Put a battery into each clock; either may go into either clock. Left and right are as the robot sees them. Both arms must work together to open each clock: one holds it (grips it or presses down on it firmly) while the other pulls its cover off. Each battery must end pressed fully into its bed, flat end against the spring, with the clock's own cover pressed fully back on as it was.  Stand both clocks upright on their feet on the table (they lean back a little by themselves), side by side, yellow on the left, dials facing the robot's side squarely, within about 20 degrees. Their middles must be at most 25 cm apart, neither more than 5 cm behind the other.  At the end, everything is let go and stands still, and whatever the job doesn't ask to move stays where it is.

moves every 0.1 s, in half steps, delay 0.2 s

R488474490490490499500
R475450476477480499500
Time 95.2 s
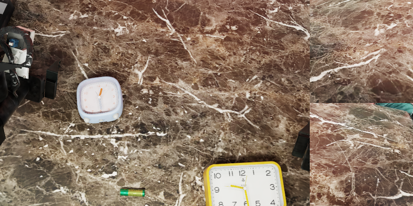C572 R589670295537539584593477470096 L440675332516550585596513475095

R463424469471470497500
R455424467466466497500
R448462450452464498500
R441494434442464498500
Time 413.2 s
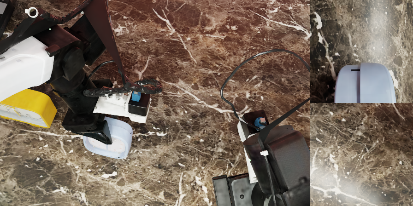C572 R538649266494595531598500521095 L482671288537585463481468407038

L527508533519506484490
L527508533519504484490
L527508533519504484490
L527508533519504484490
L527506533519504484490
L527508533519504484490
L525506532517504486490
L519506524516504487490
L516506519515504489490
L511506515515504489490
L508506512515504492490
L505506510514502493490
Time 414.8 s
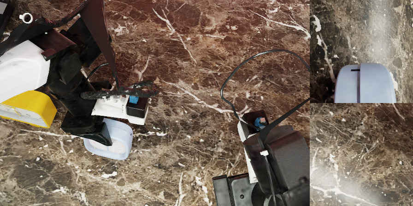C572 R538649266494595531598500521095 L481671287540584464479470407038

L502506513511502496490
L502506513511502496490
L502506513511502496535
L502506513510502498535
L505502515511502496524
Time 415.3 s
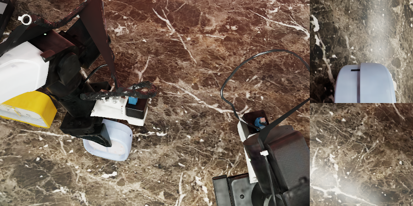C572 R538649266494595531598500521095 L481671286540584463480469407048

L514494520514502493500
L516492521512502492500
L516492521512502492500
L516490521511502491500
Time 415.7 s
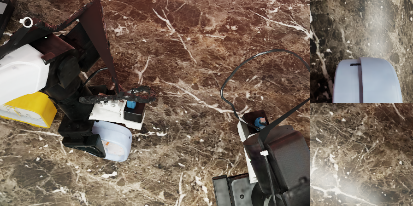C572 R538649266494595531598500521095 L480673285537585463480468407071

L516490521511502491500
L516490521512502489500
L517490520511502491500
L517492520511502491500
L517490520511502491500
L517490520511502491500
L517490520511502491500
L517490520512502489500
L517490520511502491500
L517490520511502491500
L516490519511502491500
L516490519511502491500
L516490519511502491500
L516490519511500491500
L516490519511500491500
L514490517509500492500
L513490516509500492500
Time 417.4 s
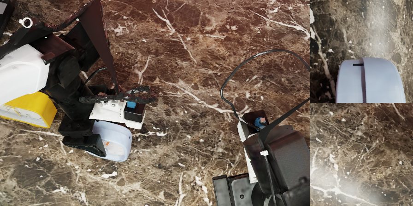C572 R538649266494595531598500521095 L480673286538585464480470407071

L512490513508500494500
L512490513508500494500
L511490512508500494500
L511490512508500494500
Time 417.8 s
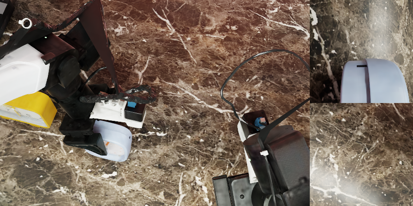C572 R538649266494595531598500521095 L480673287538585465480471407071

L511490512508500494500
L511490512506500492500
L511490512505500494500
L509490511505500494500
L508490509505500494500
L508490509505500494500
L509468511507502495516
L511446515507502495516
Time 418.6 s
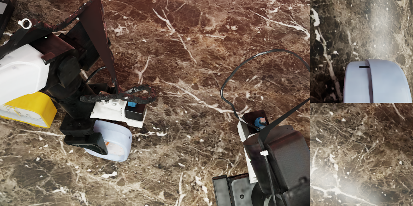C572 R538649266494595531598500521095 L481673287539585465479471406071

L510424516515502492509
L507414514522500490500
L500412500525500492500
L500412497528500492500
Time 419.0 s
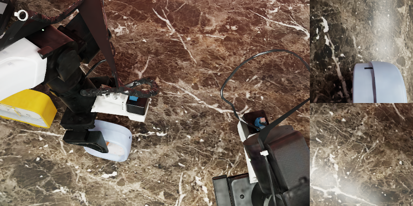C572 R538649266494595531598500521095 L482666289541586469479476405087

L501418490526500494500
L498422487526498494500
L498444493520498496500
L498464499513496498500
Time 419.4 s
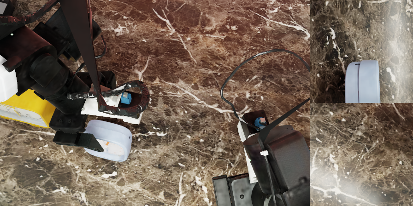C572 R538649266494595531598500521095 L481653286544588481476492403087

L502484504506496500500
L503490505
L503490505
L506490505
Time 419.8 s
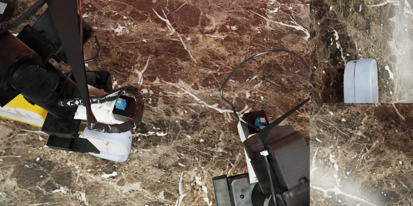C572 R538649266494595531598500521095 L481651286544588484477494403087

L506490505
L506490505
L506490505
L506490505
L505490504
L503490505
L503490505
L502490504
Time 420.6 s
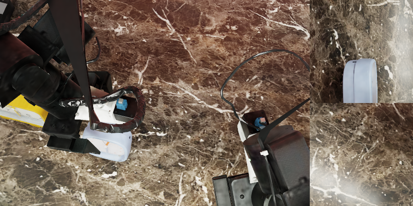C572 R538649266494595531598500521095 L481651286544588484477494403087

L502490504
L502490504
L502490504
L502490504
L502490504
L502490504
L502490504
L502492504
L503494503
L502496501
hold
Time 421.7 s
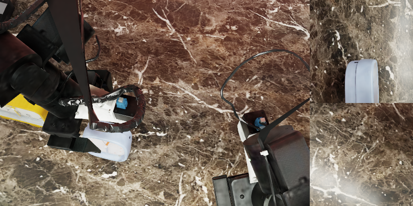C572 R538649266494595531598500521095 L481650286544588485477495403087

hold
hold
hold
hold
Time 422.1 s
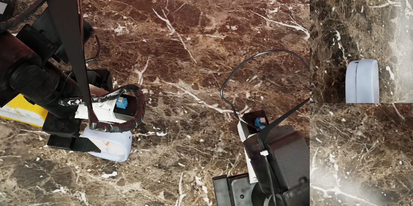C572 R538649266494595531598500521095 L481650286545588485478495403087

hold
hold
hold
hold
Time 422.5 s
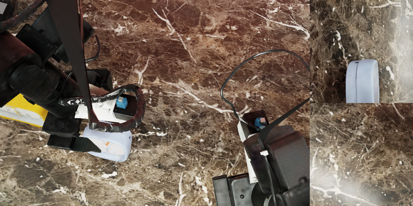C572 R538649266494595531598500521095 L481650286545588485478495403087

hold
hold
hold
hold
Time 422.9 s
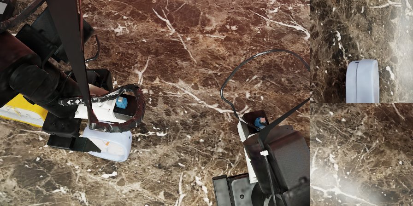C572 R538649266494595531598500521095 L481650286545588485478495403087

done
